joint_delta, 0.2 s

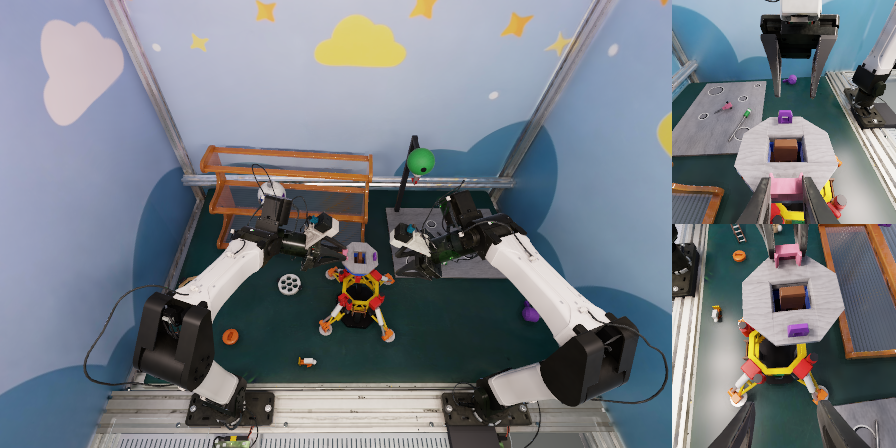R joints 19 82 78 -60 -39 -55, 269 -97 244, 11 70 -71, 99 -13 2, 45. L joints -18 88 66 -24 66 44, 288 47 258, -1 -96 -29, -100 2 -2, 24. Camera -138 74 882, 64 -2 -77, 0 -100 2

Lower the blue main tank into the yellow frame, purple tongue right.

R506504509478488493501 L491510452574539492486
